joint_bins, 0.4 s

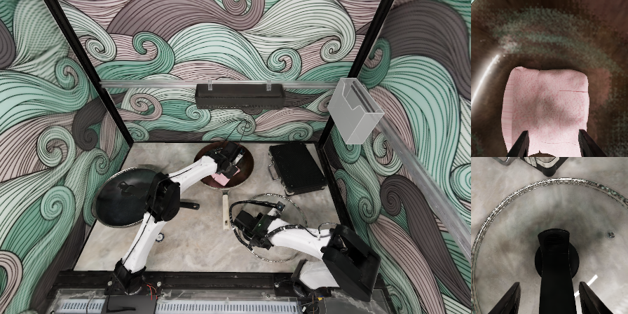R joints 54 78 36 -42 39 89, 210 -201 71, 57 -31 -76, -59 -80 -11, 58. L joints -39 139 122 -44 -17 10, 488 -20 81, 54 -5 -84, -60 -72 -34, 47. Camera -128 -71 880, 65 1 -76, 1 -100 -1

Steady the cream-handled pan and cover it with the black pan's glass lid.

132 119 145 100 128 131 165 126 114 125 117 125 122 152
